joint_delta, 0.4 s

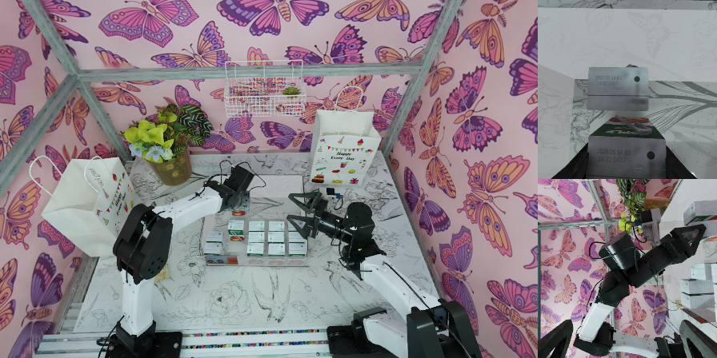R joints 13 64 27 35 -47 92, 290 -114 259, 51 86 -3, -7 1 -100, 92. L joints -35 117 88 -32 -17 -28, 434 61 87, 53 -1 -85, -5 -100 -1, 50. Camera -133 -40 919, 62 -1 -78, -3 -100 -1

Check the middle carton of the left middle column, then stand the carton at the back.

R500508480481501511500 L503518495517482502490
